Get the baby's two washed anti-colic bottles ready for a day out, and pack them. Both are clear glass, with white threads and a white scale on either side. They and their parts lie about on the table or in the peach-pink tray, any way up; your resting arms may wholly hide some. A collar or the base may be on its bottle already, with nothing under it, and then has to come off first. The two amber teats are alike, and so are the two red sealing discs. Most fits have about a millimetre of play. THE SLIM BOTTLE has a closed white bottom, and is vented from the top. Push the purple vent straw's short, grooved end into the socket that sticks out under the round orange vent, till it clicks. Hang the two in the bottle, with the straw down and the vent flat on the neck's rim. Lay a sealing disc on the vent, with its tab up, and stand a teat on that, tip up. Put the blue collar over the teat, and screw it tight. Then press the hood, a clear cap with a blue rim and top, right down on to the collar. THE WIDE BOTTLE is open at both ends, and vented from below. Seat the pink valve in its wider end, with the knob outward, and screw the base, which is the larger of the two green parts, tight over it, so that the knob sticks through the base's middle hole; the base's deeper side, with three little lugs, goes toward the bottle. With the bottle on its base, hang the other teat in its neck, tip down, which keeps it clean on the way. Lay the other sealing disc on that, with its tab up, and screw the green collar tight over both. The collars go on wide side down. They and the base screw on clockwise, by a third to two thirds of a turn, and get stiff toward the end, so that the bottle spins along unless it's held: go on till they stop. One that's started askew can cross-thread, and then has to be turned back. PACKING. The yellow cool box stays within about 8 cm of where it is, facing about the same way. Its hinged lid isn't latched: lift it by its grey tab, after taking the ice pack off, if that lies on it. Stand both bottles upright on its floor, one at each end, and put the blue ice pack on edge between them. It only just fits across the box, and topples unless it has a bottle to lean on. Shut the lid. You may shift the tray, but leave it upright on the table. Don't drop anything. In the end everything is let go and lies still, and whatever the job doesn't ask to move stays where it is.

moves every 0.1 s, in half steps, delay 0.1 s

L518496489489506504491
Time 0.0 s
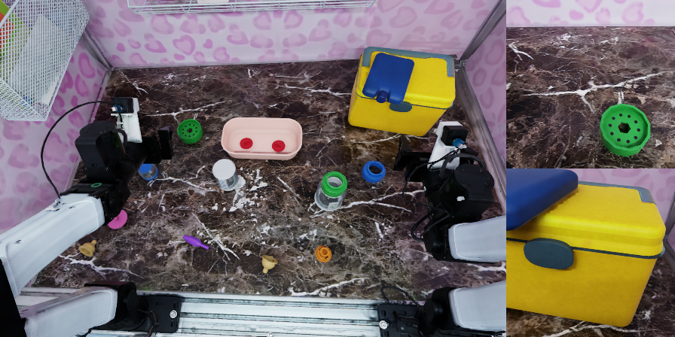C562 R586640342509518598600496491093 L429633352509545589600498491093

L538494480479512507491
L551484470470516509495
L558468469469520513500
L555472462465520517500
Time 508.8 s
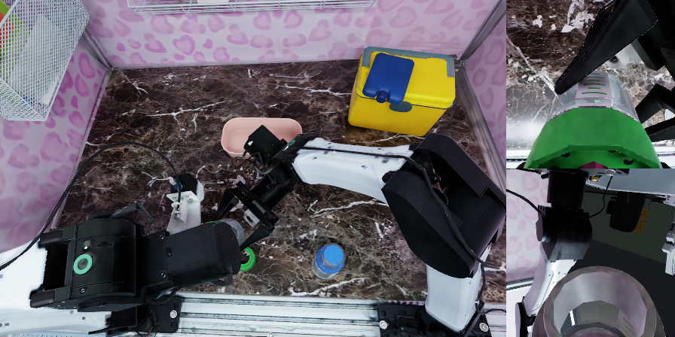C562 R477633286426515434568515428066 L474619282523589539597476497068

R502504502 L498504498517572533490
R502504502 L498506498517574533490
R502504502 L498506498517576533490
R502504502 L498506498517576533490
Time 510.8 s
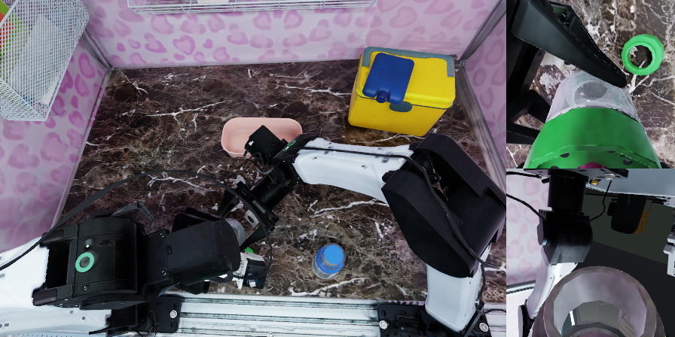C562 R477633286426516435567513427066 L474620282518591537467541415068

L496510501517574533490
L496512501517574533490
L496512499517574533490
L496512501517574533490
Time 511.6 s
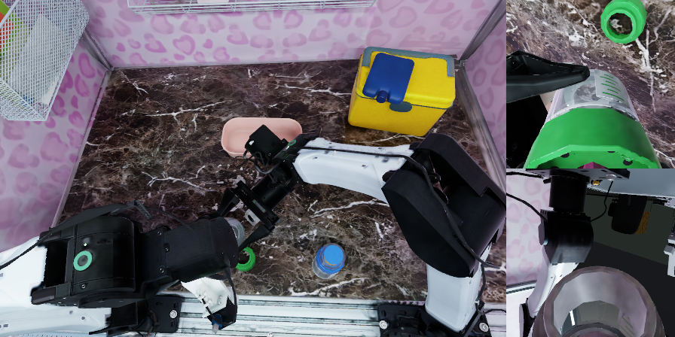C562 R477634287426516435567514427066 L474620282517590539411531466068

L498514502517574535490
R501498496 L498514502517574535490
R501498496 L498514502517574535490
R501498496 L498514502512552526490
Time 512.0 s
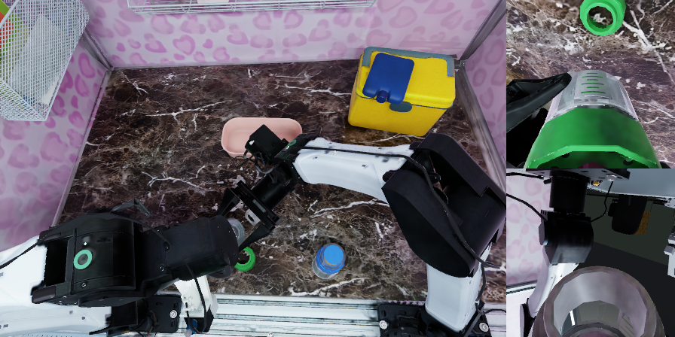C562 R477634287426516435567514427066 L474620282517590540402518502068

R501498496 L498514502507532517490
R501498496 L498514502504516511490
R501498496 L498514502503508507490
R501498496 L498514502501504504490
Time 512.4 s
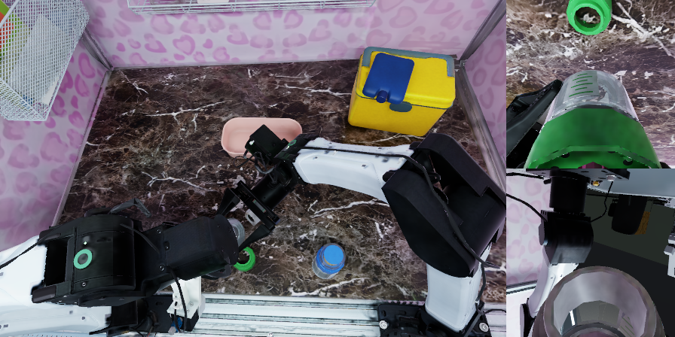C562 R477634287426516435567514427066 L474620282518590540402510520068

R501498496 L498514502
R498496498 L498512502
R498496498 L495512503
R498496498 L495512503
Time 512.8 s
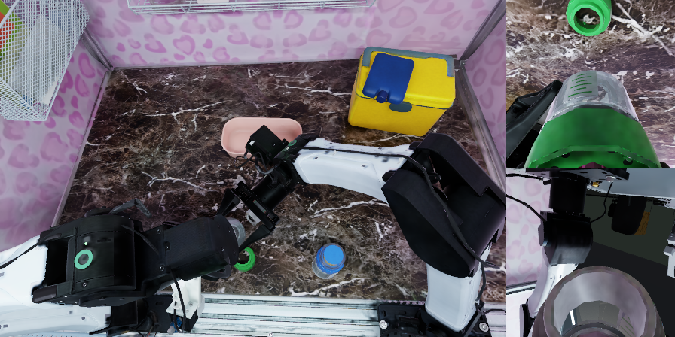C562 R477634287426516435567514427066 L474621282518590540403510521068

R498496498 L496506501
R498496498 L494500499
R498496498 L494500499
R498496498 L492496497
R498496498 L491490494
R498496498 L491488492
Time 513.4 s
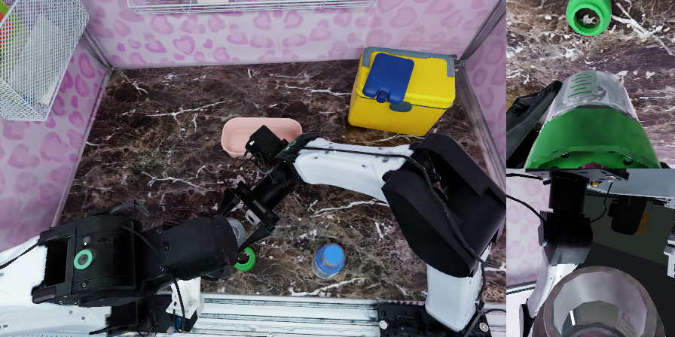C562 R477634286426516435567514427066 L474621282518590540403510522068

L491484494
R501500504 L489482494
R501502506 L488482496
R501504508 L487480494
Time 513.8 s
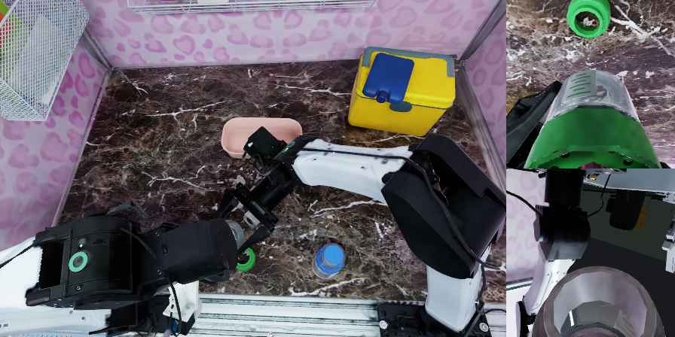C562 R477633285427514434568513428066 L474619281518590540403509523068

R500508510504504499490 L487478494
R500510510504504499490 L486478496
R500512510505504497490 L486480496
R503514509505502497490 L486484496
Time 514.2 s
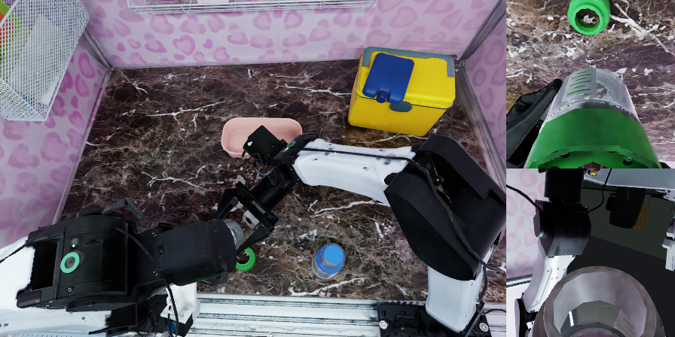C562 R477631285426513434568514428066 L473617280518590540403509522068

R503516507 L487488494
R503516507 L491488494
R501514504 L491490494
R501512504 L493490495
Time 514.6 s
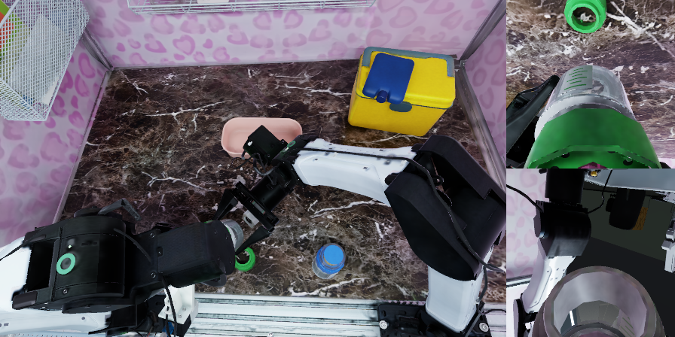C562 R477632285427514434568515428066 L473617280517590541403508522068

R499510504 L493492495
R499508504 L494492497
R499506504 L496496497
R499506504 L498496498
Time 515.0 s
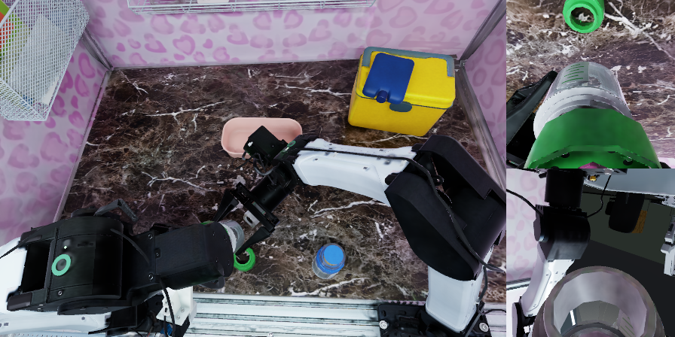C562 R477632285427515434568515428066 L472616280516590541402508521068

R497504504
R498504502
hold
hold
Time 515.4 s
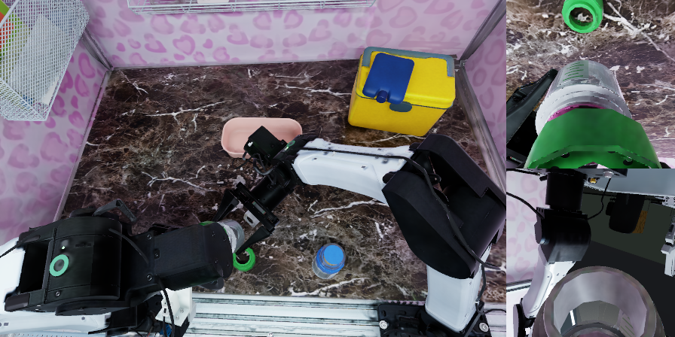C562 R477633285427516434568515428066 L472616280516590541402508520068

hold
L496478489498496498490
L491456480497492495490
L487450478495482493490
L483462481493474493490
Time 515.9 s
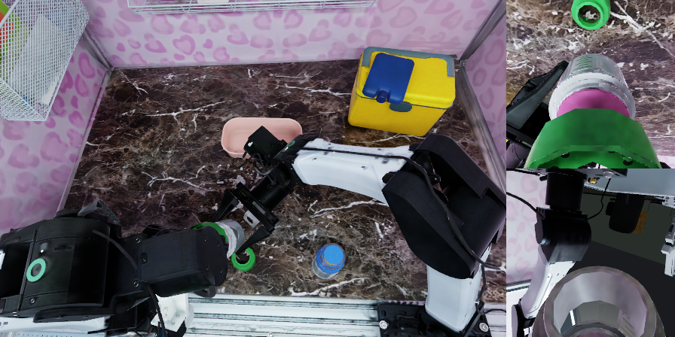C562 R477633285427516434568515428066 L472610278519589541403512519068

L482490489491462494490
L486504496489456492490
L492510501488450488490
L498508502486448484490
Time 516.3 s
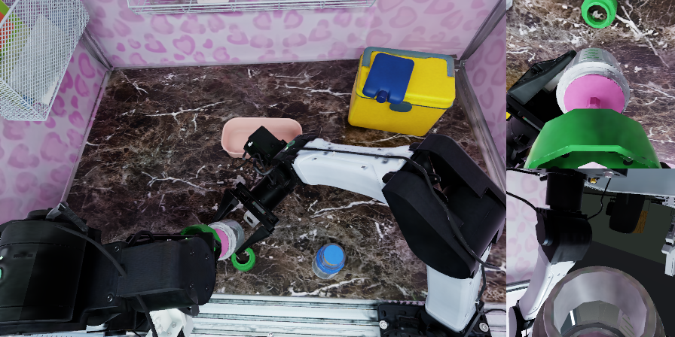C562 R477633285426516434568514428066 L470606276519590540402519503068

L502508500487446482490
L504510501487446482490
L504510501487446480490
L504510501487446480490
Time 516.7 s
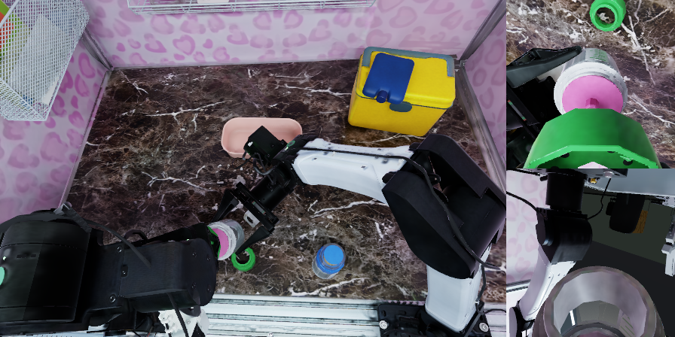C562 R477633285426516434568514428066 L470606276517590539407528477068

L504510501487446480490
L504512501487446480490
L506512501487444480490
L506512501487444480490
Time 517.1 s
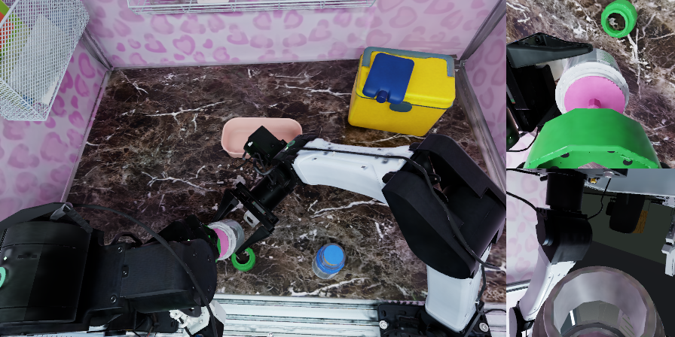C562 R477633285426516434568514428066 L470606276518591538419536453068

L506514501487446480490
L506514501487446480490
L506514501487446480490
L506516501487446480490
